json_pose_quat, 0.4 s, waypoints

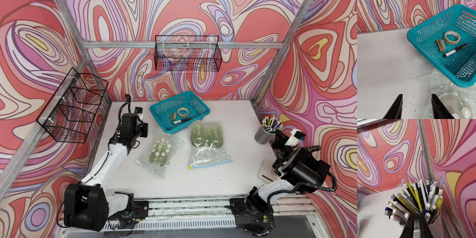R 320 -504 164, 100 -6 1, -6 -96 -26, 6. L 367 242 190, 79 -13 -60, -17 -99 0, 36. Camera -141 67 862, 63 -2 -77, -3 -100 1
{"right": {"position": [0.320, -0.504, 0.164], "rotation": [0.070, -0.696, 0.112, -0.706], "gripper": 0.006}, "left": {"position": [0.367, 0.242, 0.190], "rotation": [0.038, 0.890, -0.075, 0.448], "gripper": 0.036}}

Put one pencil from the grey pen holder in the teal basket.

{"right": {"position": [0.305, -0.513, 0.203], "rotation": [0.077, -0.698, 0.110, -0.704], "gripper": 0.000}, "left": {"rotation": [0.038, 0.890, -0.075, 0.449], "gripper": 0.037}}
